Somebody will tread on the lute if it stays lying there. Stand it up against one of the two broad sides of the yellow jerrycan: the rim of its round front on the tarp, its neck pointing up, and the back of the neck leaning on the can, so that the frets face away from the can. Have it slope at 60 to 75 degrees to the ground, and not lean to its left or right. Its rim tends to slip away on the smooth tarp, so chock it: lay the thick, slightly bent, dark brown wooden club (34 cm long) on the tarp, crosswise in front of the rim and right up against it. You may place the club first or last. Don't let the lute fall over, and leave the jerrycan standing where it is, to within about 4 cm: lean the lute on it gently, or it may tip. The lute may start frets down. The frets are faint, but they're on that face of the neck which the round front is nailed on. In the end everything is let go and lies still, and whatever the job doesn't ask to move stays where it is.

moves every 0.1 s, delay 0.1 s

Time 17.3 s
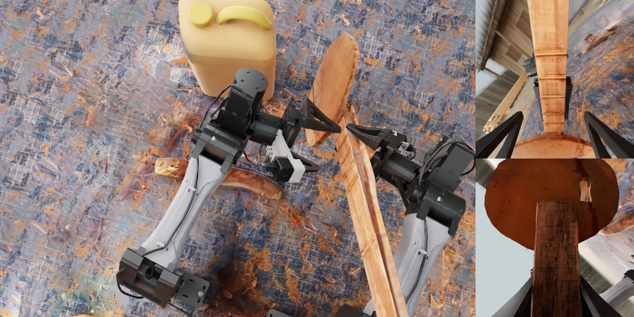C582 R552710291424528559474570434051 L542697281594513470470570436092

L536507496499496500500
L529504500500495500500
L522508504499494500500
L513509507499494501500
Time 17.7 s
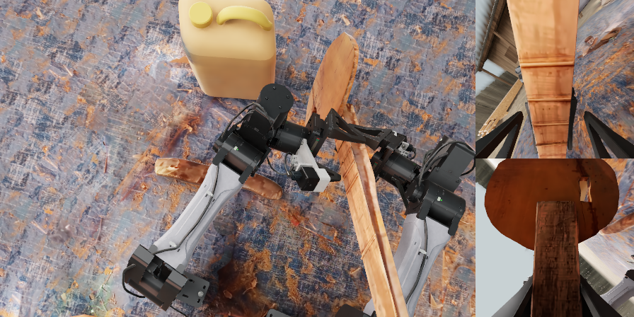C582 R552710291424528559474570434051 L552698277594512468469570436092

L507509507499495501500
L503508507499495501460
L502508506499496501460
L502508505499496501460
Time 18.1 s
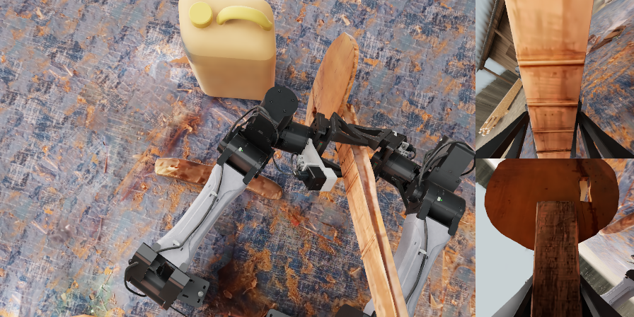C582 R552710291424528559474570434051 L554698278595512470470570435063

L502508505500496501460
L502506505500497501460
R500497499 L502505504501497501460
R499497499 L501505504501497501460
